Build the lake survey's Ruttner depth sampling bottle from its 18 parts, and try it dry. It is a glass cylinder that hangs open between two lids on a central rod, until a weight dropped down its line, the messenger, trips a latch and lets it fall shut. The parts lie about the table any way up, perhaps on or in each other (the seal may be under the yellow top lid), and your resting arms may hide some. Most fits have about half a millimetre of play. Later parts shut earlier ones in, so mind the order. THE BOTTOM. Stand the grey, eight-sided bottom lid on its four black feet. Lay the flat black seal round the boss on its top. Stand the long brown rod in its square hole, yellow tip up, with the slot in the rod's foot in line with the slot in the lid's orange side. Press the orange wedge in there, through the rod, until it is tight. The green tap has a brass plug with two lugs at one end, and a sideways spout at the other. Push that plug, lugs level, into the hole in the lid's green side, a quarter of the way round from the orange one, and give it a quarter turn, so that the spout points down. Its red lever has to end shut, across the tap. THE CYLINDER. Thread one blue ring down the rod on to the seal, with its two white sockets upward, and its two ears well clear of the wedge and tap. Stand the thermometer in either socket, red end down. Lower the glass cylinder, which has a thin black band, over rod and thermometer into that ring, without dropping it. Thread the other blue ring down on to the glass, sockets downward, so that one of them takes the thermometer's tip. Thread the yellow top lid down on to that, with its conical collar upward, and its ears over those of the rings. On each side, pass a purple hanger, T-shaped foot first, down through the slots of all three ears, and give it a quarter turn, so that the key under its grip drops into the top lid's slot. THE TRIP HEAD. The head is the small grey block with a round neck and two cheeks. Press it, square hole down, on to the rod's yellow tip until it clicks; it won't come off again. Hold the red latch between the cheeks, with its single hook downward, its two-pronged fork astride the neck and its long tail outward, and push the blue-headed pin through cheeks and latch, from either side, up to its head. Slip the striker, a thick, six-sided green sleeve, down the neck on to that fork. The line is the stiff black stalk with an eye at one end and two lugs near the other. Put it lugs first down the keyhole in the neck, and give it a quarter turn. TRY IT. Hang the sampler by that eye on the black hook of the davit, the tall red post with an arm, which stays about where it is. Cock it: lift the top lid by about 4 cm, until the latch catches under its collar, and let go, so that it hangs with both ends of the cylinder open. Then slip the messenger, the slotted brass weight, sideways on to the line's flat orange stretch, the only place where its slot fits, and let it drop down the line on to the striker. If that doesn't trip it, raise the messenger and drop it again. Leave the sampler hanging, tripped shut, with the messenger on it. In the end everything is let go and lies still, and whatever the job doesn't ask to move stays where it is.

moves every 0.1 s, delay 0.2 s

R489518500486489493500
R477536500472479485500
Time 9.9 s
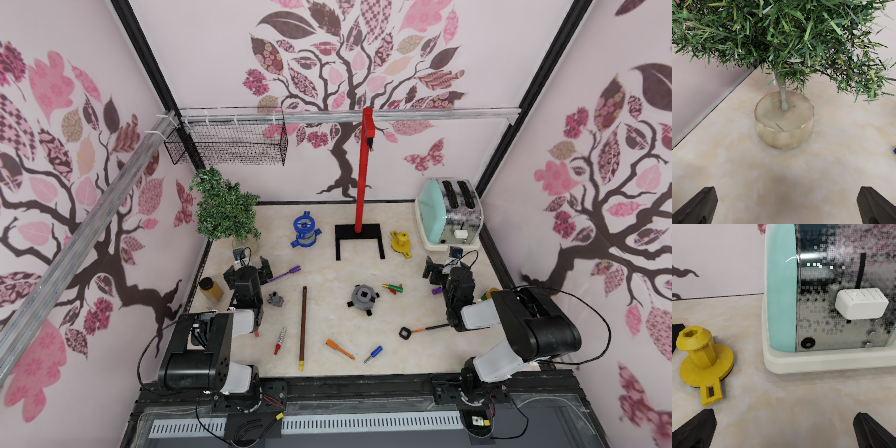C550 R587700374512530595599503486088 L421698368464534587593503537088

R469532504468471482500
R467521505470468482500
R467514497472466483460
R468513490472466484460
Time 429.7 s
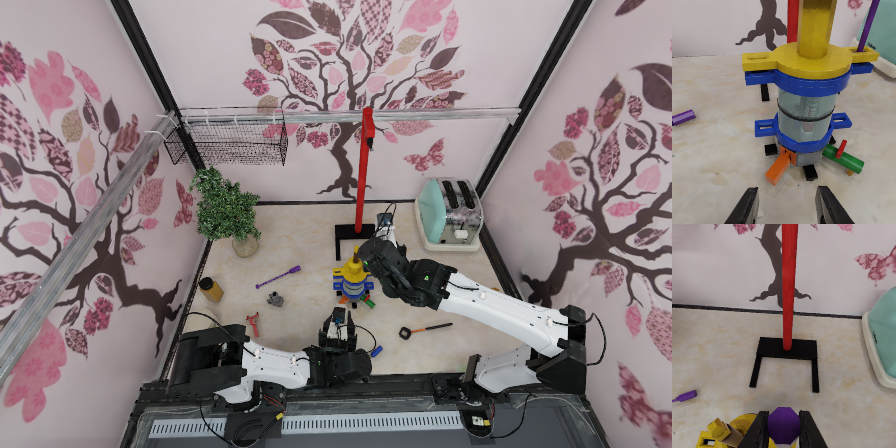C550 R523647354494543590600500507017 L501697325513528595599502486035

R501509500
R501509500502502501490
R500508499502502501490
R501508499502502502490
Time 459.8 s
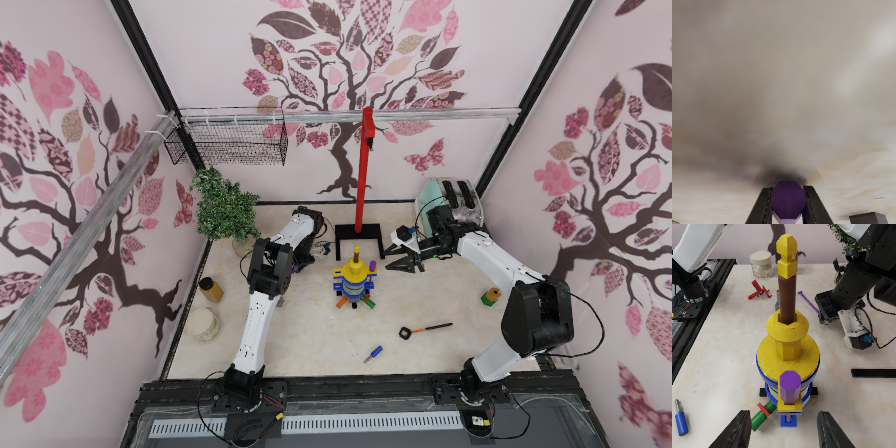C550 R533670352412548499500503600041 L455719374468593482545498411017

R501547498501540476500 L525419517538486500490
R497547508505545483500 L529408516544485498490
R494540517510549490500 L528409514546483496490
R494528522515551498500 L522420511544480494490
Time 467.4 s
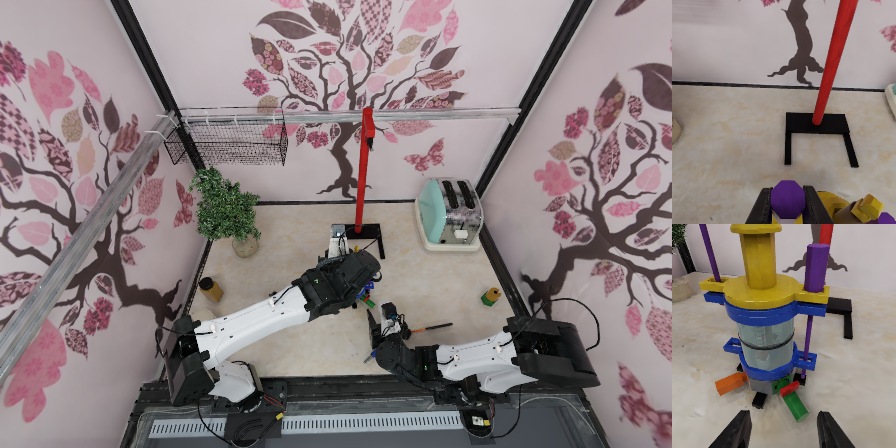C550 R525694327473526593596502528041 L498654353494540591600502505018

L500520500
L500521501
L501518501
L501513501
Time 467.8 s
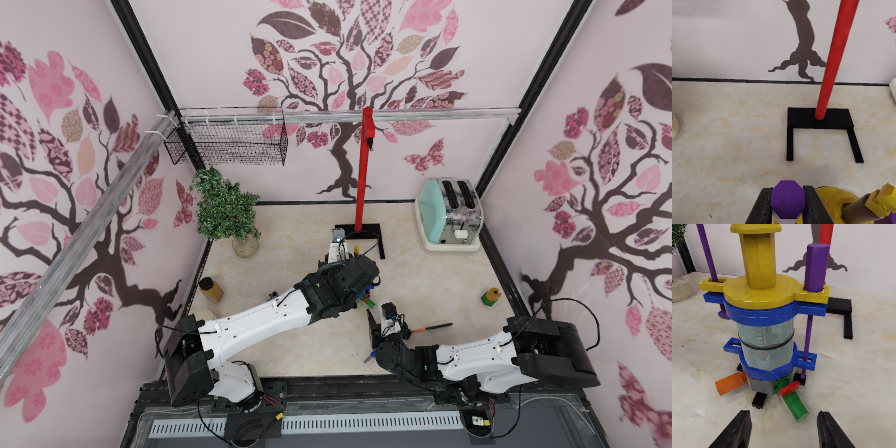C550 R525694327473526593596502528041 L498660352494541591600503505018

L502510501
L502509501
L501508501
L501508501
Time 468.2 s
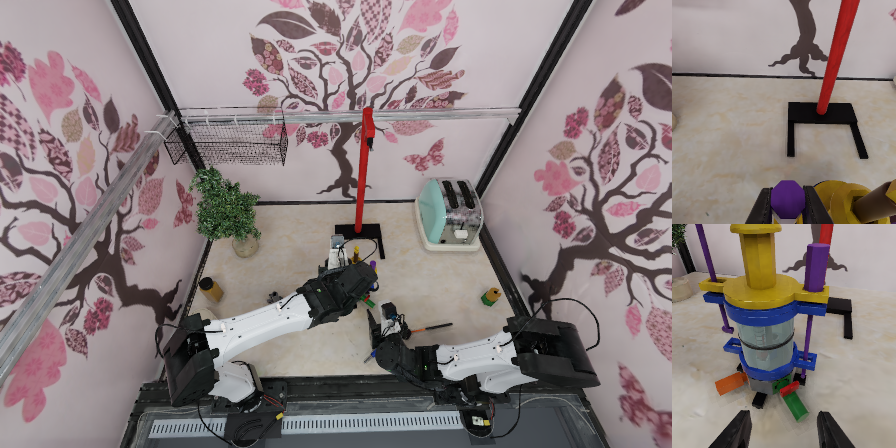C550 R525694327473526593596502528041 L498665352494541591600503505018

L501509501
L502509501
L501507501
L501505501
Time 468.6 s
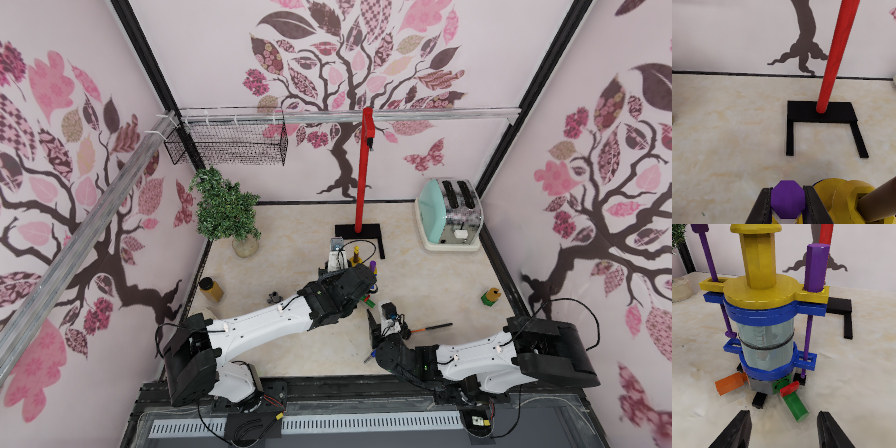C550 R525694327473526593596502528041 L498667352494540591600502505018

L501504501
L501503501
L501503501
L501503501
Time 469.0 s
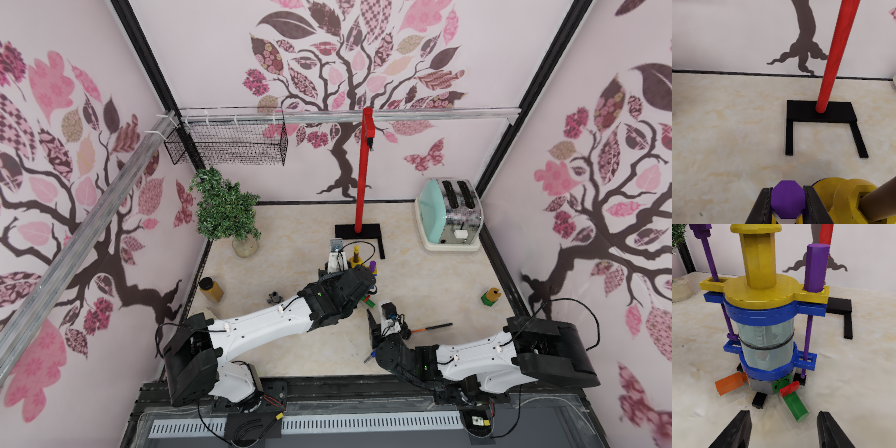C550 R525694327473526593596502528041 L498668352495540591600501505018

L501503501
L501503501
L501503501
L500502500
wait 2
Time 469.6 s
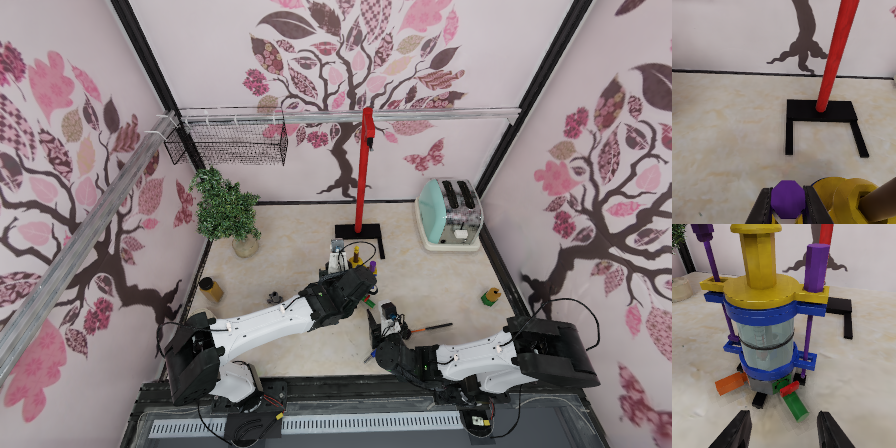C550 R525694327473526593596502528041 L498669353494540591600502505018

hold
L500501500501500501490
L500502499502501501490
L500503499
L500503499
L501502500
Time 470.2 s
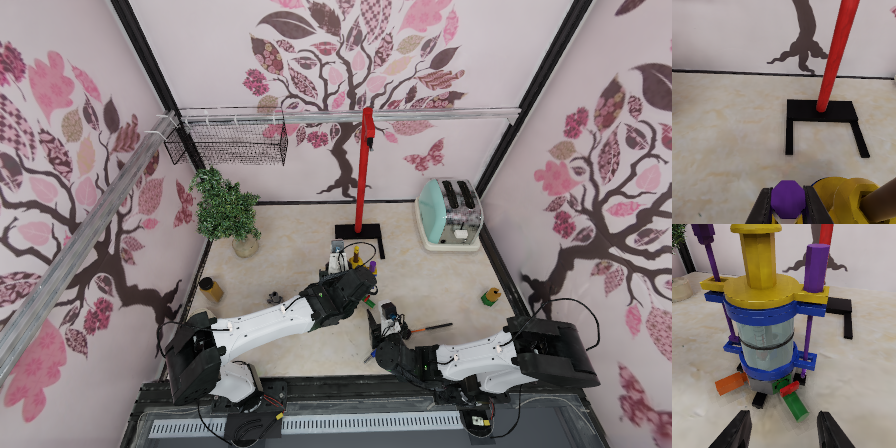C550 R525694327473526593596502528041 L498670353494540592600502505018

L501503499
L501506499
L501508499
L501509500
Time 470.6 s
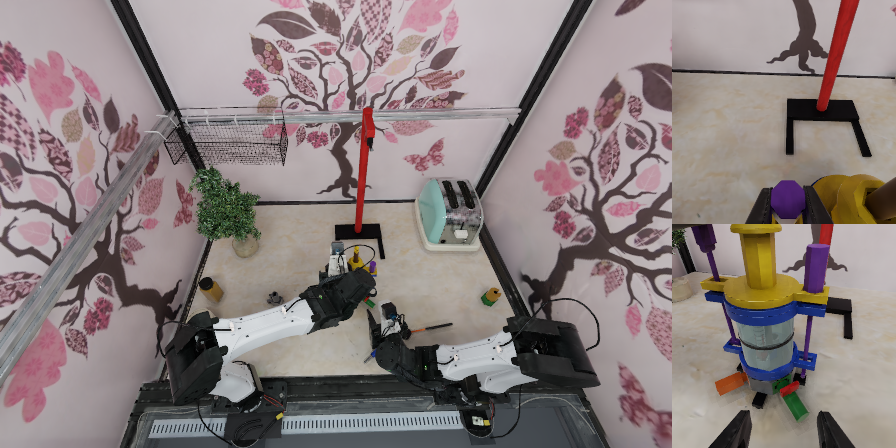C550 R525694327473526593596502528041 L498671353494539592600502505018

L500510500
L500509500
L500508500
L500508500
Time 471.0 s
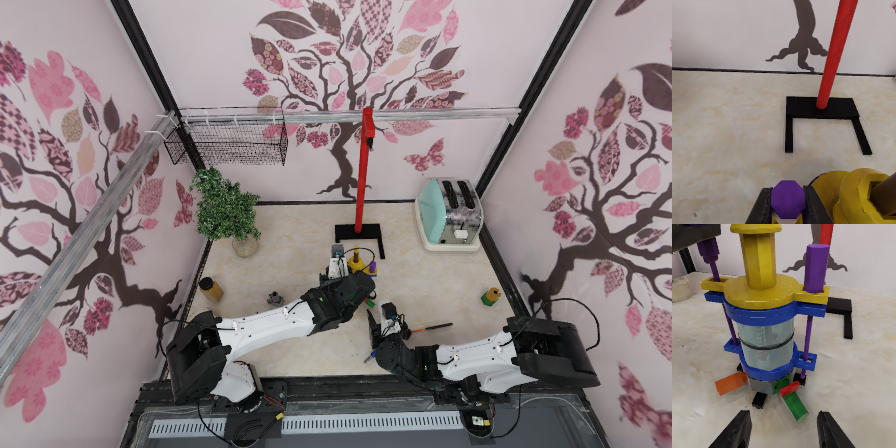C550 R525694327473526593596502528041 L498674352495539592600502505018

L500509500
L500506500
L500503500
hold
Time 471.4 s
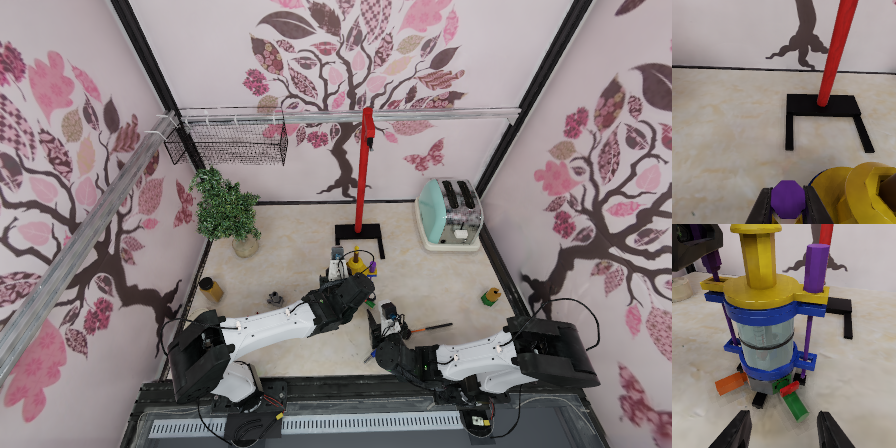C550 R525694327473526593596502528041 L498676352495539592600502505018

hold
hold
L510499501500511501490
L520497502501522500490
L519497500500532500490
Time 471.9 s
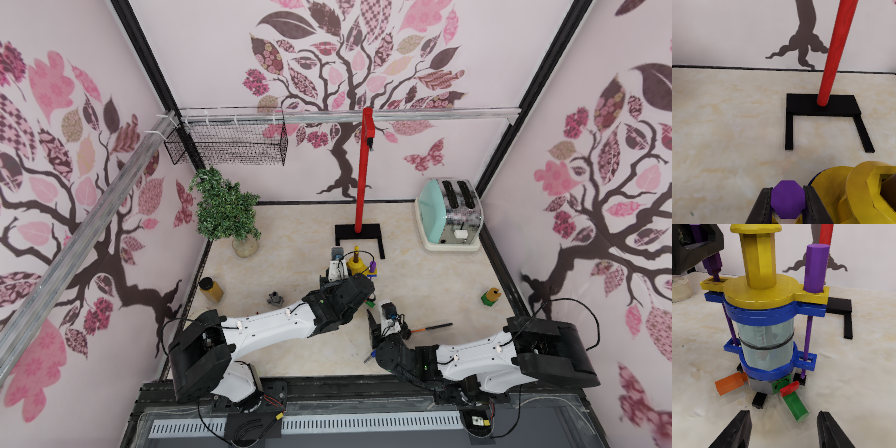C550 R525694327473526593596502528041 L498677353495539592600502504018

L517493497500538498490
L516494494500541498490
L517495491500543499490
L518495489500544499490
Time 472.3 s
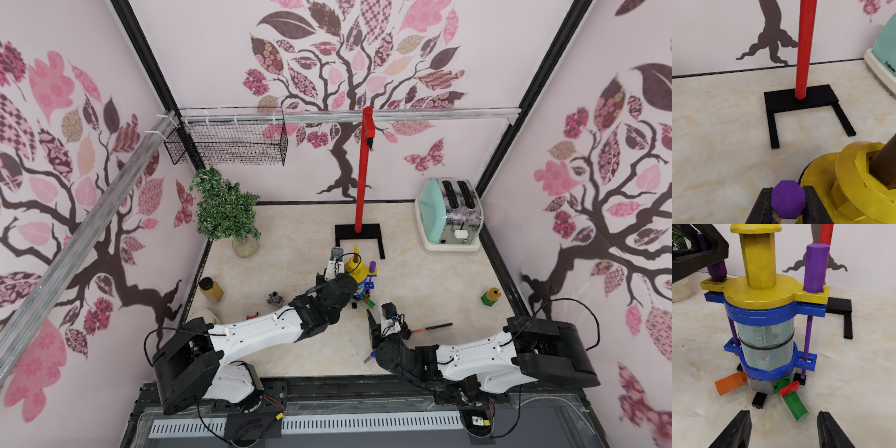C550 R525694327473526593596502528041 L499678352516540590598504481018

L518496486501545499490
L517496484501545499490
L516496482501545499490
L514497481501544499490
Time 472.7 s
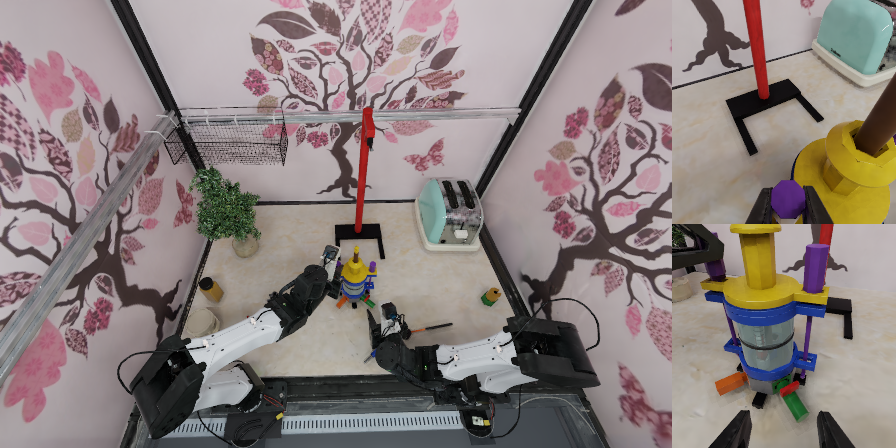C550 R525694327473526593596502528041 L498678352546540579586503449018

L512497480501544498490
L511499480501544499490
L510499480500544499490
L507501479499543499490
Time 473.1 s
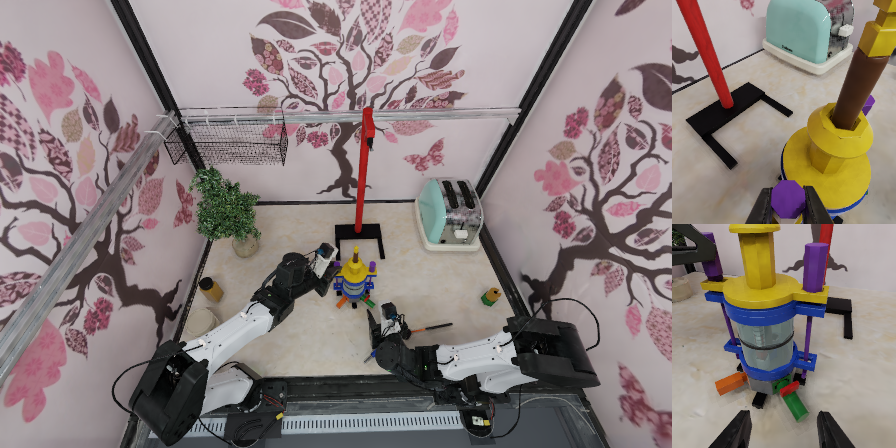C550 R525694327473526593596502528041 L497678352570540560564503423018

L505502478498542499490
L503500481498539499490
L501499485497535499490
L501496492498527498490
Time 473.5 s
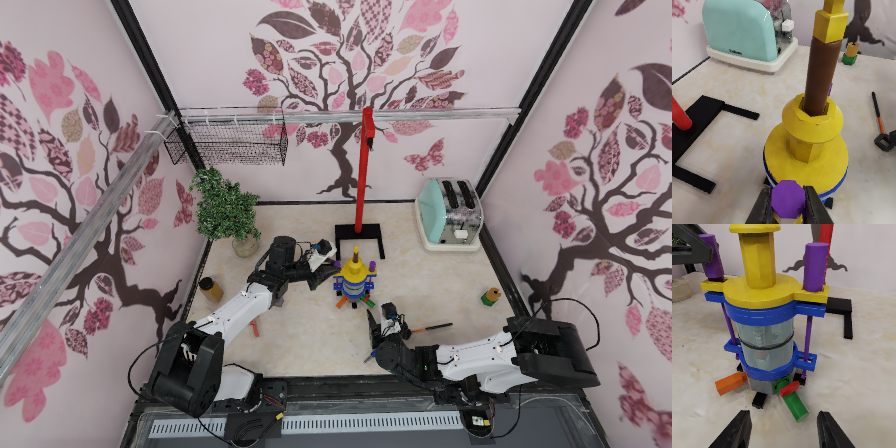C550 R525694327473526593596502528041 L497679352586541532534504406018

L500493498499520497490
L500493497500513497490
L500493495500508497490
L500493494500505497490
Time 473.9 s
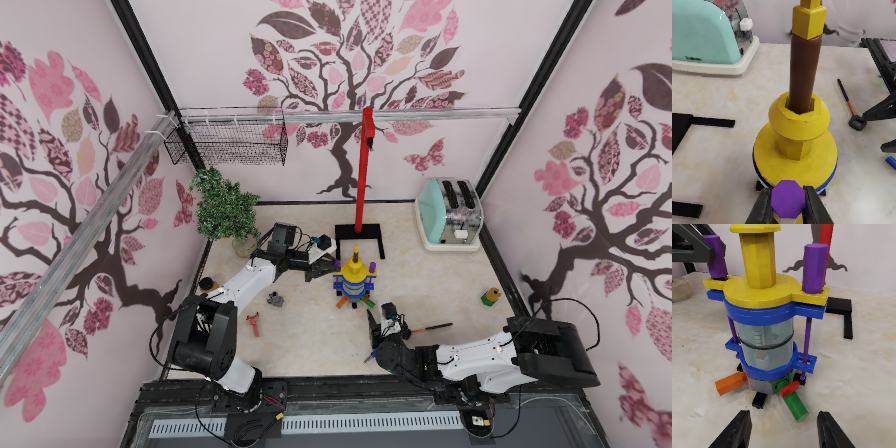C550 R525694327473526593596502528041 L497679353590542511511502401018

L500493495499504497490
L500493495499504497490
L500493496499503497490
L500493496498503497490
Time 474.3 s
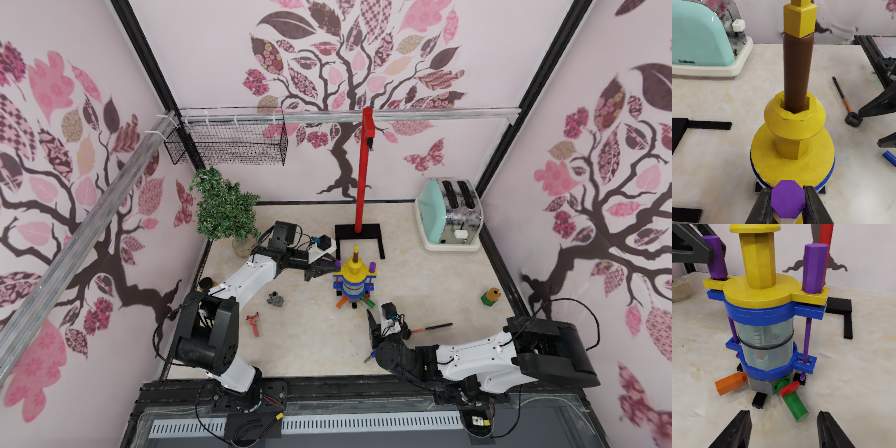C550 R525694327473526593596502528041 L497679353590542508507504400018

L501493497498502497490
L501494497498502497490
L502497497499501498490
L501498497
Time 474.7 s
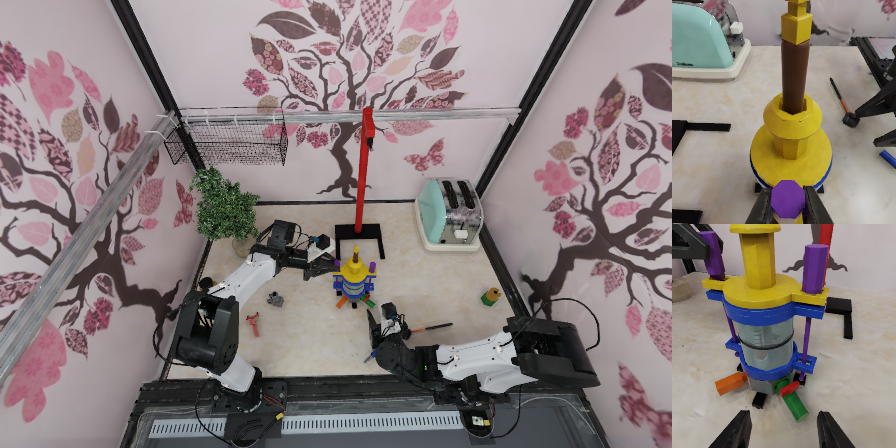C550 R525694327473526593596502528041 L497678353591541507506504400018

L501499498
L501499498
hold
L500501498499500499490
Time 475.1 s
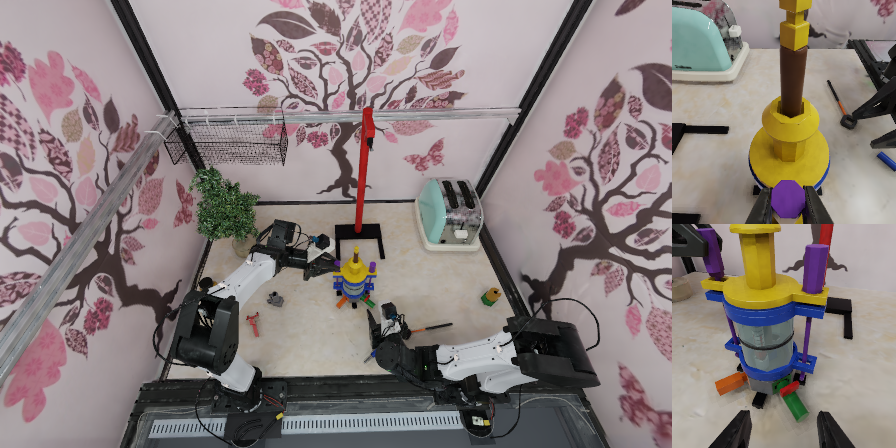C550 R525694327473526593596502528041 L497677352592540506505503400018

L500502498
L500505498
L500507498
L500509498
L499511499
L499510499
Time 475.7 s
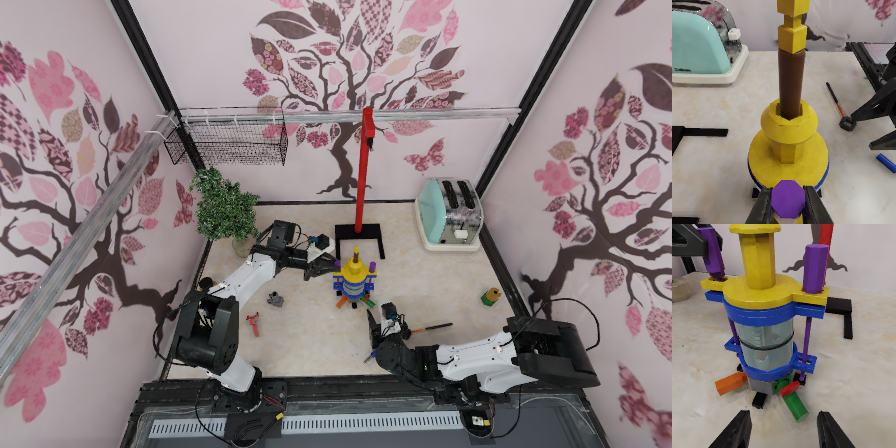C550 R525694327473526593596502528041 L497677352592539506505504400018

L499509499
L500508499
L500508499
L499508499
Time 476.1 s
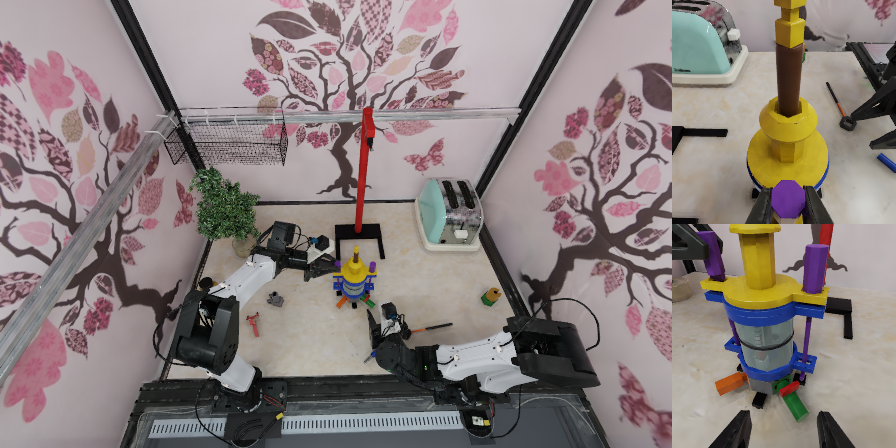C550 R525694327473526593596502528041 L497678352592538506505504400018

L499508500
L499507500
L499506500
L499504500
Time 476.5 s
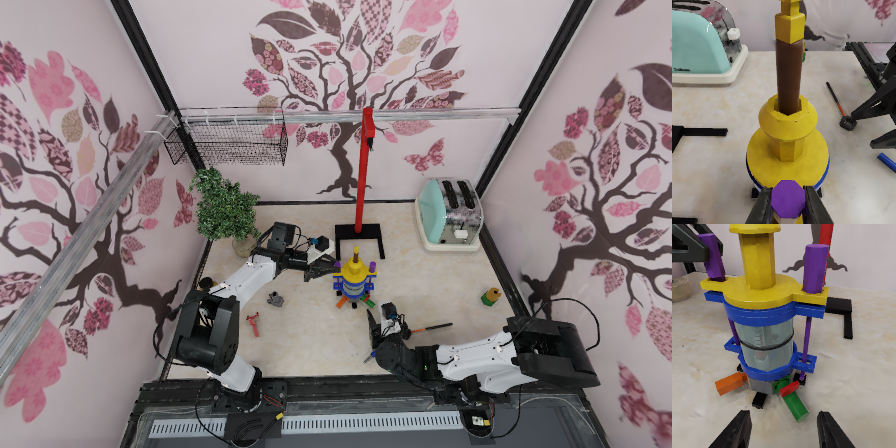C550 R525694327473526593596502528041 L497679352592538506505504400018

L499504500
L499503500
L499503499
L499503499
L500503499
L500503499
L499502500
hold
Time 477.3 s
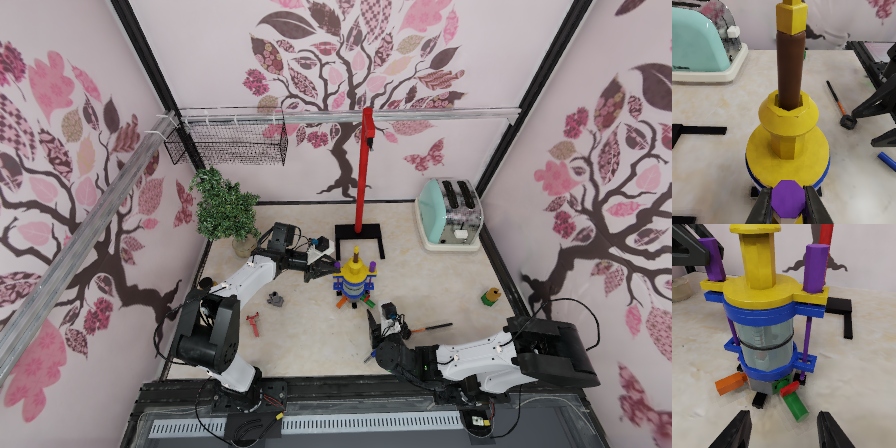C550 R525694327473526593596502528041 L497680352592539506505503400018

hold
L500500500500501500526
L500500500500500500526
L500499501500500500521
L501496503503501499500
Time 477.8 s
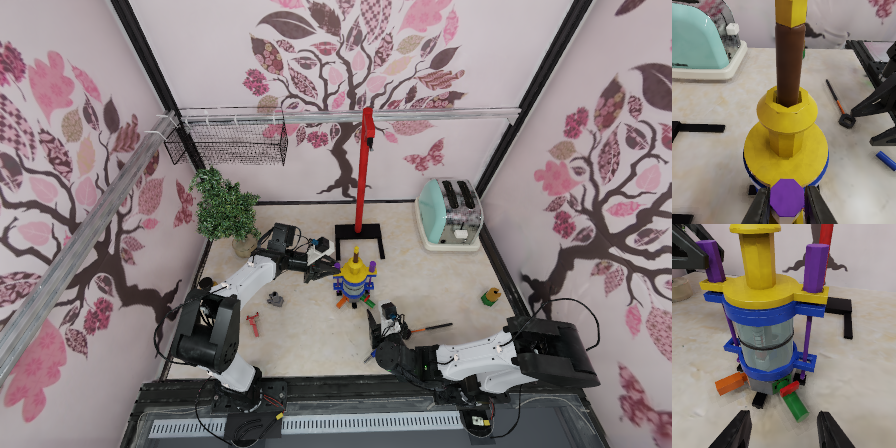C550 R525694327473526593596502528041 L497681351592540504505500400041

L501495503503501499500
L501495503503501499500
L501495503503501499500
L501495503503501499500
L491492499503501500500
L481489495502501502500
